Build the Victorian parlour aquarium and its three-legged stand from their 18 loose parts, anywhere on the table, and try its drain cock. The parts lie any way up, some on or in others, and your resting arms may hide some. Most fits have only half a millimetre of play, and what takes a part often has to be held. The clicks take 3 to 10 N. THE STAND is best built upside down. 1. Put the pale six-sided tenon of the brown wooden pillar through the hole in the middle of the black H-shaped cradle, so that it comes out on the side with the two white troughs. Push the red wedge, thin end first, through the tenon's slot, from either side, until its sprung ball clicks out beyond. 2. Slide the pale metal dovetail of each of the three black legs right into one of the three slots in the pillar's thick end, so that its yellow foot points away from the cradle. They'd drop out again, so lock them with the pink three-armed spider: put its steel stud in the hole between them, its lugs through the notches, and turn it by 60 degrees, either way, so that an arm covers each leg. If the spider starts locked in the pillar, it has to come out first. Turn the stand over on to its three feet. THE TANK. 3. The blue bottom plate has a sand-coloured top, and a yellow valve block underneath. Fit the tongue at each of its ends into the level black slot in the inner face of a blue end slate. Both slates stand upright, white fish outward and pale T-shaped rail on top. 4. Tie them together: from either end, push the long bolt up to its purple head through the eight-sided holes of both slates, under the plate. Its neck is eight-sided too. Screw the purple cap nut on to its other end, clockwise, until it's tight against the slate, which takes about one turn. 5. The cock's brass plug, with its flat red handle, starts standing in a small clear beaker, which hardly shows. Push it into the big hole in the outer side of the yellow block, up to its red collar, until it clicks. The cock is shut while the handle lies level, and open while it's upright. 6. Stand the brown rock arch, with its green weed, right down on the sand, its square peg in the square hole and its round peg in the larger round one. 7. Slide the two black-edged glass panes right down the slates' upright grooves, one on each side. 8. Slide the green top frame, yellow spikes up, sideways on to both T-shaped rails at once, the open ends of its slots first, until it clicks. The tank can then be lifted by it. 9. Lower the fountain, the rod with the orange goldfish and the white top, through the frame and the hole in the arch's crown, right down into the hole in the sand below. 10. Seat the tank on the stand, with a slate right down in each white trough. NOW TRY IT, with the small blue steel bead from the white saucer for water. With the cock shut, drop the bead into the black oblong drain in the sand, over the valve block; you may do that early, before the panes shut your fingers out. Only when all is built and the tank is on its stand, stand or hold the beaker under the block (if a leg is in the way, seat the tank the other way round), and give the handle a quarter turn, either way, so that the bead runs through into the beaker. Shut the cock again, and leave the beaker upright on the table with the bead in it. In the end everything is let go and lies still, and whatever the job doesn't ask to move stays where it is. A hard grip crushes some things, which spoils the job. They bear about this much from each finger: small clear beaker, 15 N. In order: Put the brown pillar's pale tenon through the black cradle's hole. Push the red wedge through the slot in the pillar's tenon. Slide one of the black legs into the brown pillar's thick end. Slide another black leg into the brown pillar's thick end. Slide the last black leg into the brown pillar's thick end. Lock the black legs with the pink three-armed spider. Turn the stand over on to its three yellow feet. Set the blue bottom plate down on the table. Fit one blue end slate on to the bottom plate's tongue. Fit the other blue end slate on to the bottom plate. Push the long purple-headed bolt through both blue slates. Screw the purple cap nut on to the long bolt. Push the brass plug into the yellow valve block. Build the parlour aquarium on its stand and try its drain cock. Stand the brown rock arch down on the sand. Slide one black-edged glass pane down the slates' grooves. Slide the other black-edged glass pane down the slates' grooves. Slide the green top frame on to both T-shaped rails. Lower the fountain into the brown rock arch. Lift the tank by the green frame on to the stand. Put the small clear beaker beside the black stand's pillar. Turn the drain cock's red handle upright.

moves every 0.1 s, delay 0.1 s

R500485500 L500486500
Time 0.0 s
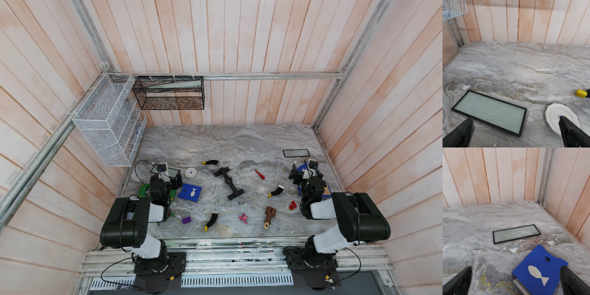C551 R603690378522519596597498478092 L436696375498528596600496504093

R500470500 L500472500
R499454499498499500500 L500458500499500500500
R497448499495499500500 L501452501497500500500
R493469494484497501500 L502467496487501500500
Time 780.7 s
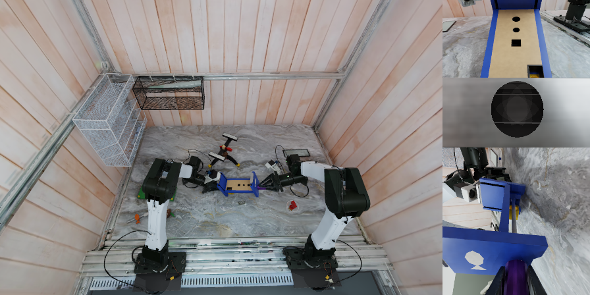C551 R546697354409541493540591507023 L503713361593532482481500402020

R502498496
R503497496
R504496496
R503497497
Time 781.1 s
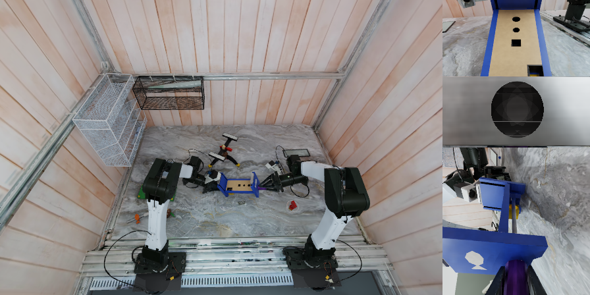C551 R547697353409540492540591506023 L504713361593532482480500402020

R502497498 L498500501
R501497499 L498500502
R501497499 L498500502
R501497499 L498500502
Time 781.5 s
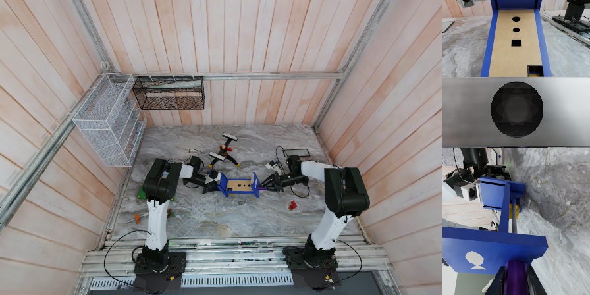C551 R547697353409540492540591506023 L504713361593532481480500402020

R501497499 L498500502
R501497499 L498500502
R501497499 L498500502
R501497499 L498500501
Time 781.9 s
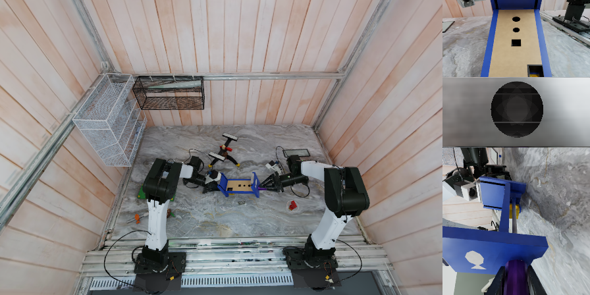C551 R547697353409540491540591507023 L504713361593532481480500402020

R501497498 L498500501
R500497498 L498500501
R500497498 L498500501
R501497499 L498500501
R498497499 L498500501
R496498499 L498500501
R496498500 L498500501
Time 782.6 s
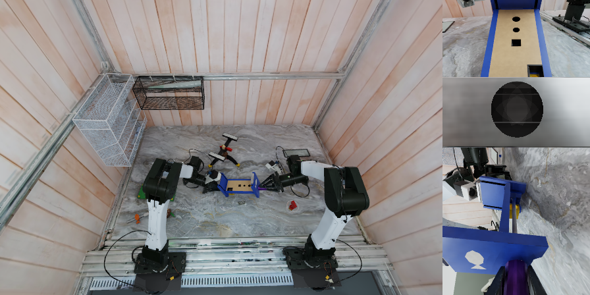C551 R547697353409540491540592507023 L504713361593532481480500402020

R497498499 L498500501
R498498499
R498498499
R498498499
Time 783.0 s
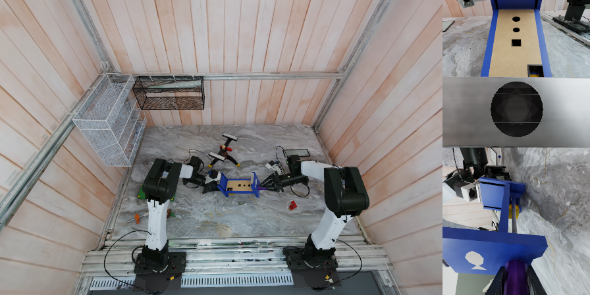C551 R547697354409540491540592506023 L504713361593532482481500402020

R498498499
R498498499
R498498499
R498498498
R499499498
R499499498
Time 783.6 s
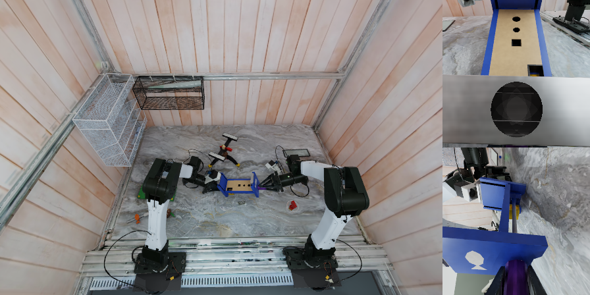C551 R546697354409540491540592507023 L503713361593532482481499402020

R499499498
R499499498
R500499498499500501539
R500499498499500501539
R500500498499500500527
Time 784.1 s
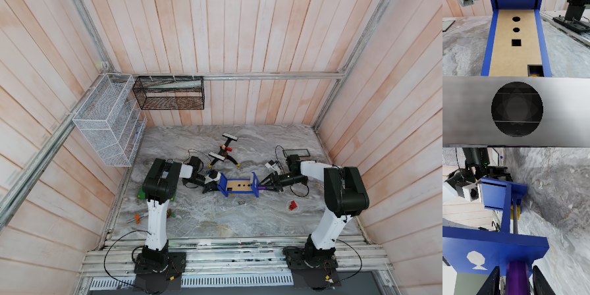C551 R546697354408539492539592508047 L503713361593532482481500402020

R501502497
R502502497
R502502497
R502502497
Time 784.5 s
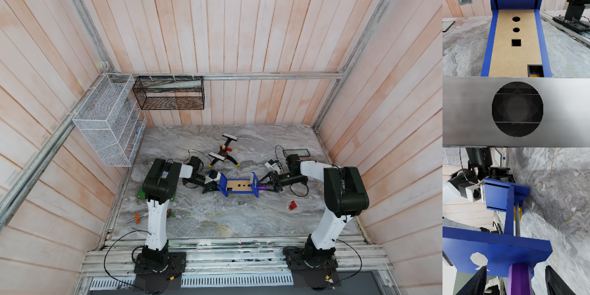C551 R546697354408538492538592509061 L503713361593532482481500402020

R502502497
R502502497
R502502497
R502502497
R502502497
R502502498
R502502498
R502502499
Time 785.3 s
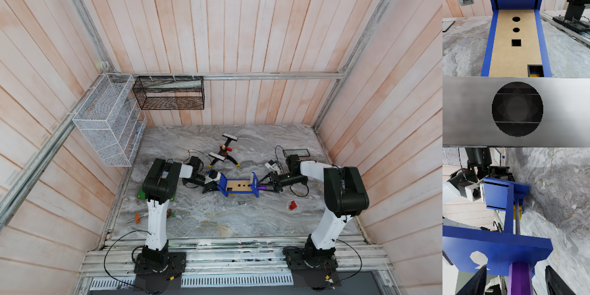C551 R546697354408538491538592507061 L503713361593532482481500402020

R502502499
R502502500
R501502500
R501502500
R501502500
R502502500
R502502500
R501502500
R501502499508499498500
R502502499516498497500
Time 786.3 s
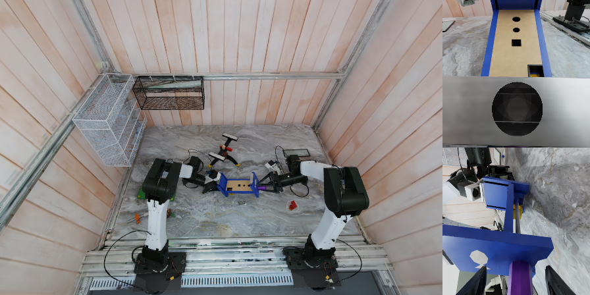C551 R546697354408538491538592507061 L503713361593532482481500402020

R503501499522497496500
R503498500528496496500
R502497503531496496500
R502499503531496496500
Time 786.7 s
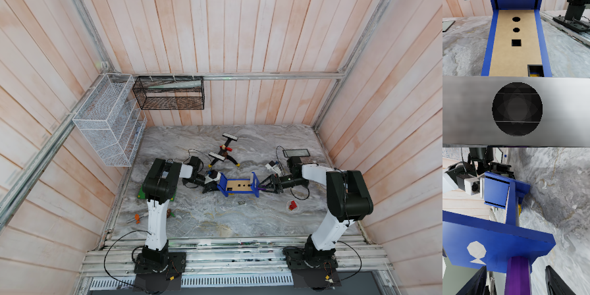C551 R546697352409540495539590521061 L503713361593532482481500402020

R502500504531495495500
R502500505532495495500
R503499506533495496500
R503499505533495496500
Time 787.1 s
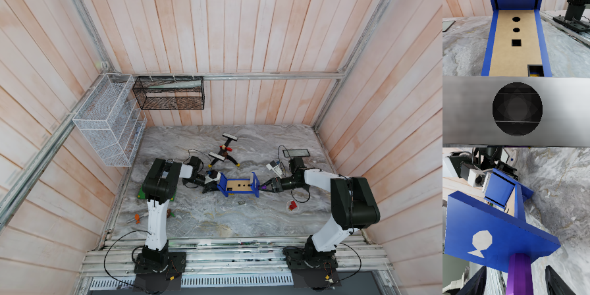C551 R547697351410543502539580546061 L503713361593532482481500402020

R503499506533495497500
R503498507533495497500
R503498507533495497500
R503497507533495497500
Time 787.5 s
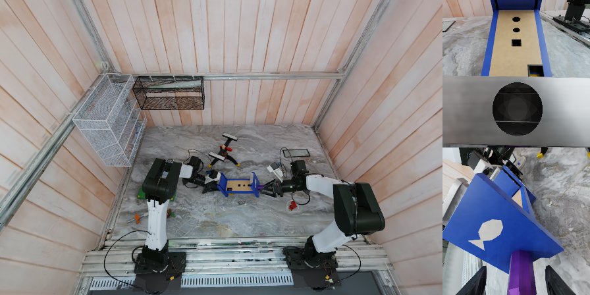C551 R547697350410542508536565567061 L503713361593532482481500402020

R503497507533494497500
R503496508533494498500
R504496508533494498500
R505496507533494499500
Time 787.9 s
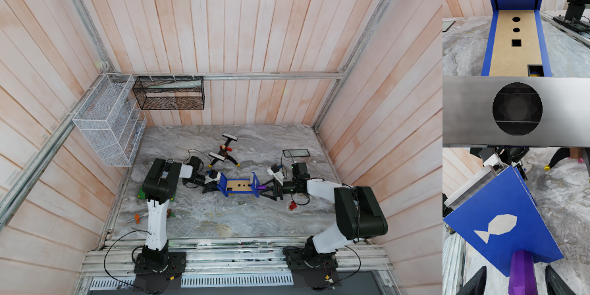C551 R547698350409540512532546583061 L503713361593532482481500402020

R505494507533494499500
R504493507533493499500
R502491506532491498500
R502491505532491498500
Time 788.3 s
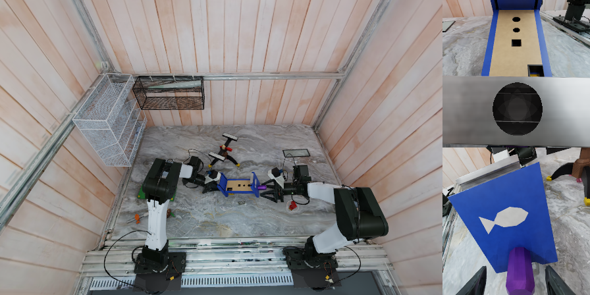C551 R548699351409539516526522594061 L503713361593532482481500402020

R502491504531491497500
R502492504531491497500
R502493503530491497500
R502493503530490497500
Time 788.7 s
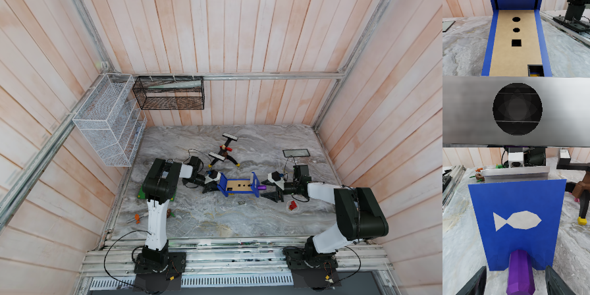C551 R548698352409538517517497598061 L503713361593532482481500402020

R502494502530490497500
R502494502530491496500
R502494502529491496500
R502494502529491496500
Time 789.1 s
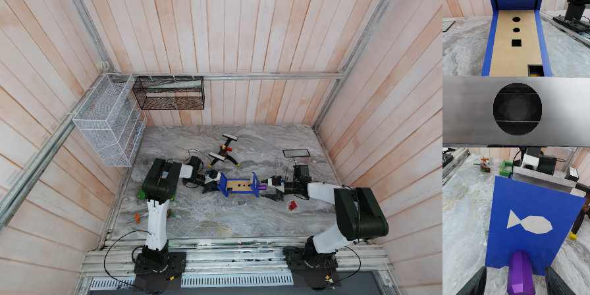C551 R548698352409537517507473596061 L503713361593532482481500402020

R502495502522493498500
R502495502515496499500
R502495502509498500500
R502495502506500501500
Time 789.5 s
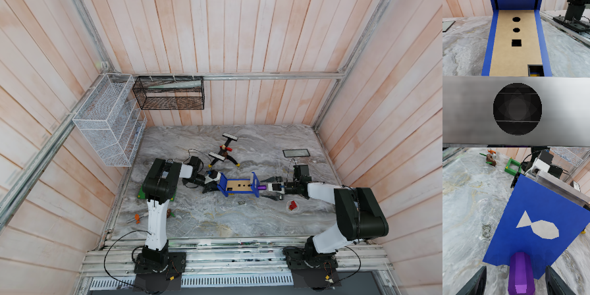C551 R548698352409537517500459591061 L503713361593532482481500402020

R502495502504500501500
R502495502503500501500
R502495502503501501500
R502495502
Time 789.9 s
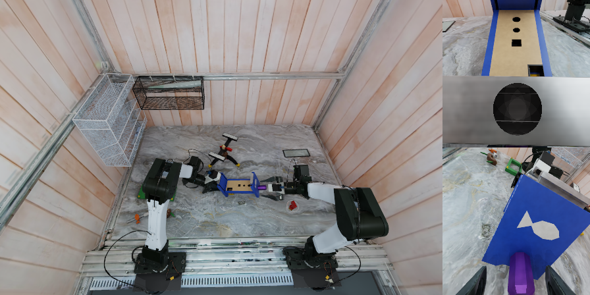C551 R548698352409537517499457590061 L503713361593532482481500402020

R502495502
R502495502
R502495501
R502495501
R501496501
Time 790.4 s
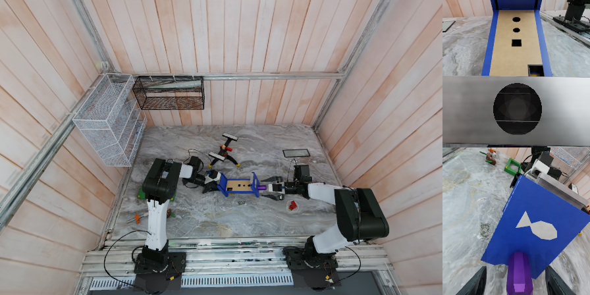C551 R548697352409537518500455589062 L503713361593532482481500402020

R501498501
hold
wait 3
R500499500500500501460
R500499500500500500460
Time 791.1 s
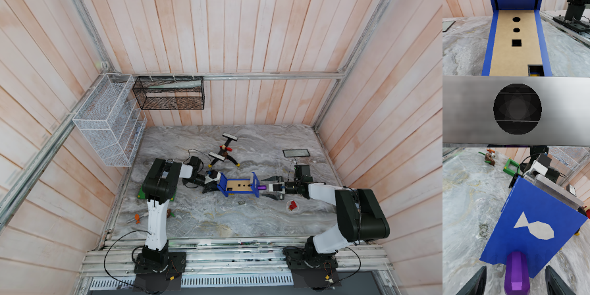C551 R548697352409536519500455589044 L503713361593532482481500402020

R500499499500500500465
R500500499500500500486
R500500499500500500487
R500500499500500500487
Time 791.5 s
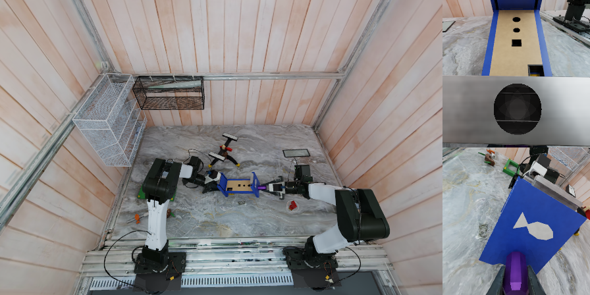C551 R548697352408536519500454589022 L503713361593532482481500402020

R500500499500500500487
hold
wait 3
R500500499492502501490
R500500499485505503490
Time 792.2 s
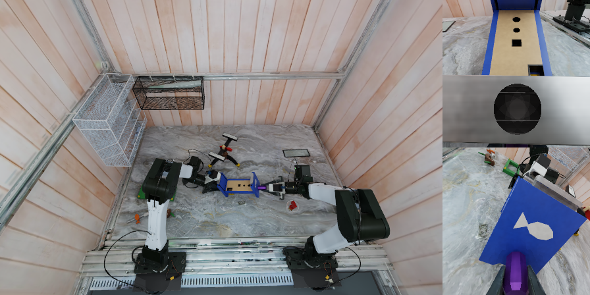C551 R548697352408536519501455589022 L503713361593532482481500402020

R500500500478508504490
R499500500475509505490
R499500500473509505490
R499500500473510505490
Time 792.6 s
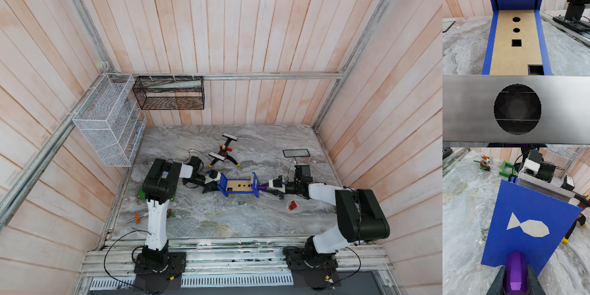C551 R548697352408536519510474596022 L504713361593532482481500402020

R499500500473510505490
R499500500472510505490
R499500500473510505490
R499500500473510505490
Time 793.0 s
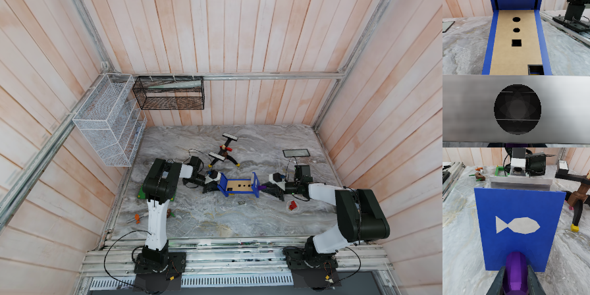C551 R548697352409536519520501598022 L504713361593532482481500402020

R499500500473510505490
R499500500473510505490
R499500501473510505490
R499500501474510505490
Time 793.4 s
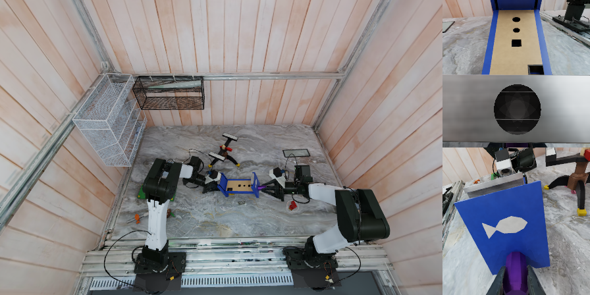C551 R548697352409536518529527592022 L504713361593532481480500402020

R499500501474509505490
R499500501474509505490
R498500501474509505490
R498500501474510505490
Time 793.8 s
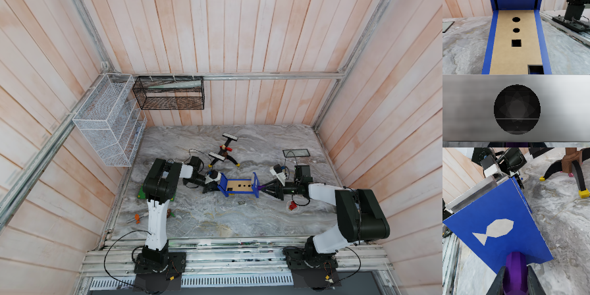C551 R548697352409536518536550579022 L504713361593532481480500402020

R498500501474510505490
R498500501474509505490
R498500501482506503490
R498500501489504502490
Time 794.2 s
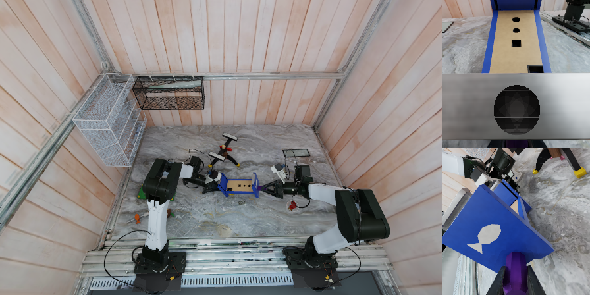C551 R548697352408536518539570560022 L504713361593532481480500402020

R498500501495502501490
R498500501
R498500501
R498500502
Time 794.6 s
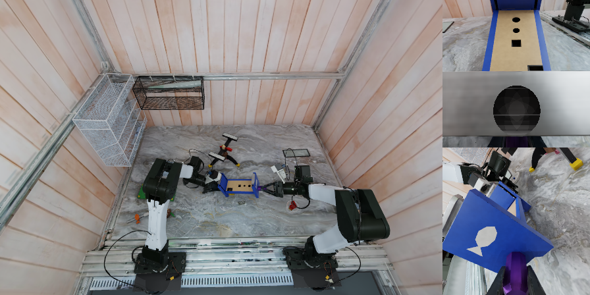C551 R548697352408536518540574554022 L504713361593532481480500402020

R498500502
R499500502
R499500502
R499500502
R499500502
R499500502
R499500502
R498500502497501500490
R498500502491503501490
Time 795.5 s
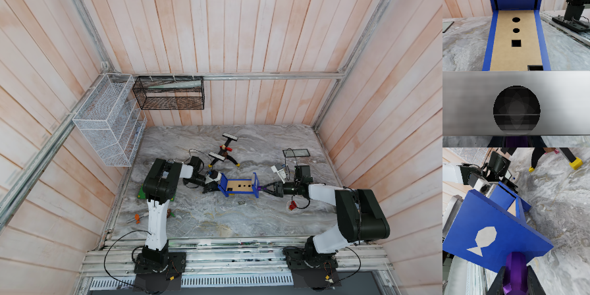C551 R548697352408536518540574554022 L504713361593532481480500402020

R498500502487505502490
R499500502484506503490
R499500502483507503490
R499500502482507503490
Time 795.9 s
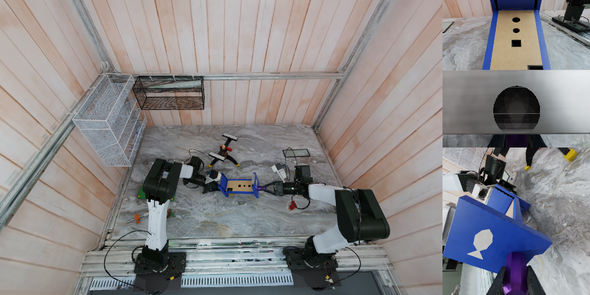C551 R548697352408536518540583539022 L504713361593532481480500402020

R499500502482507503490
R499500502482507503490
R499500502482507503490
R499500502482507503490
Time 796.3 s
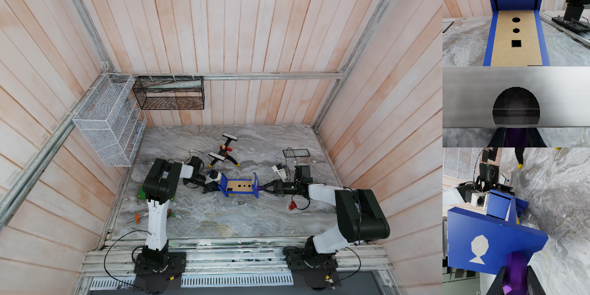C551 R548697352408536518539590520022 L504713360593532481480500402020

R499500502487505502490
R499500502493503501490
R499500502497501500490
R499500502
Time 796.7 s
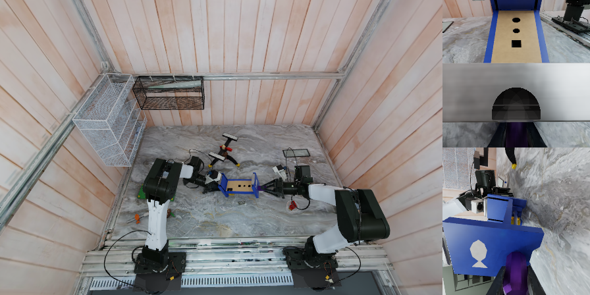C551 R548697352408536518537592507022 L504713360593532481480500402020

R499500502
R498500502
R498500502
R499500502
R499500503
R499500502
R499500502
R499500502
R499500503
R499500503495502500490
R499500503489504501490
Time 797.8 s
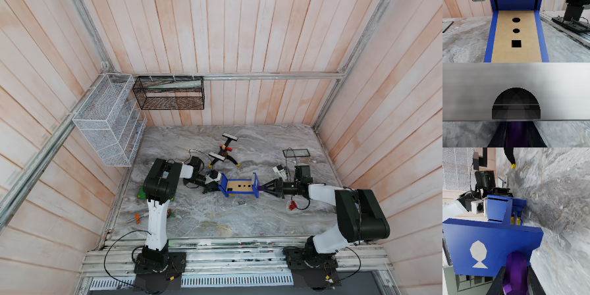C551 R548697352408536518537593506022 L504713360593532481480500402020

R499500502484506502490
R499500503481507503490
R499500503480508503490
R499500503479508503490
